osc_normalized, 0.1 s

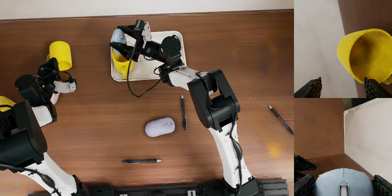R 509 116 207, 32 93 19, 95 -32 -2, 60. L 465 364 97, 94 -9 -32, -29 25 -92, 43. Camera 24 31 907, 35 -1 -94, -3 -100 -1

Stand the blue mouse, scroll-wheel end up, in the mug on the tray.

[-0.001, 0.003, -0.015, 0.000, 0.000, 0.000, 0.10, 0.000, 0.000, 0.000, 0.000, 0.000, 0.000, -0.02]
